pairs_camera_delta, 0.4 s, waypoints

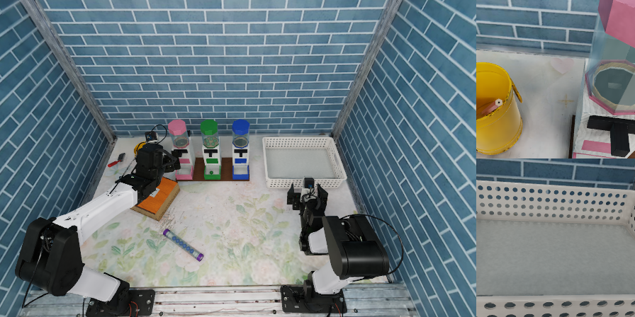R 259 111 897, 12 -64 76, 99 1 -16, 92. L -285 -12 866, -13 -40 91, 99 -13 8, 92. Camera 867, 0 -64 -77

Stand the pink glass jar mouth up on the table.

L: position x=+52 y=-68 z=-17 rotation rx=-4.5 ry=-2.6 rz=-2.5
